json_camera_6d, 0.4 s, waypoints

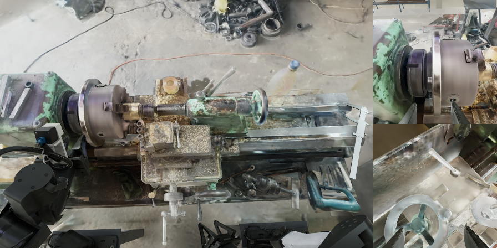R 73 325 724, -50 -46 73, -77 -15 -62, 62. L -281 40 573, -4 -70 71, 100 -4 2, 35. Camera 1766, -1 -39 -92
{"right": {"position": [0.073, 0.325, 0.724], "rotation": [-0.394, 0.877, 0.274, -0.769, -0.151, -0.621], "gripper": 0.062}, "left": {"position": [-0.281, 0.040, 0.573], "rotation": [-0.013, -0.712, -0.702, 0.999, -0.037, 0.018], "gripper": 0.035}}

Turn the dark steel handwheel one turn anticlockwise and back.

{"right": {"position": [0.091, 0.327, 0.688], "rotation": [-0.400, 0.884, 0.242, -0.800, -0.209, -0.563], "gripper": 0.062}, "left": {"position": [-0.282, 0.040, 0.573], "rotation": [-0.013, -0.711, -0.703, 0.999, -0.037, 0.018], "gripper": 0.036}}
